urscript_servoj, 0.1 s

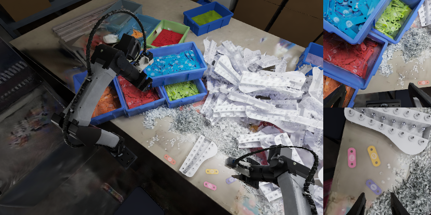R joints 9 95 74 -73 -24 -99, 263 -198 115, -12 39 -91, 95 31 0, 39. L joints 12 78 99 -85 7 11, 276 347 294, 45 -2 -89, -2 -100 1, 93. Camera -8 -3 823, 39 32 -87, 64 -77 0
servoj([0.1651, 1.6524, 1.2909, -1.2696, -0.4114, -1.7321]) # right
rq_move(149) # right
servoj([0.2053, 1.3548, 1.7194, -1.4786, 0.1164, 0.1956]) # left
rq_move(0) # left

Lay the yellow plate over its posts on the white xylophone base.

servoj([0.2719, 1.7577, 1.2809, -1.2520, -0.3908, -1.9396]) # right
rq_move(151) # right
